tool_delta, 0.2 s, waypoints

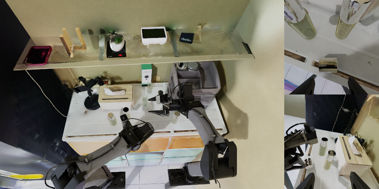R 45 702 391, -97 22 8, 2 -24 97, 58. L -72 837 304, -22 79 58, 92 -4 40, 55. Camera 903, 0 84 55, 100 0 0

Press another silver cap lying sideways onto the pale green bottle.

R497504506501502497500 L500495506505503504499
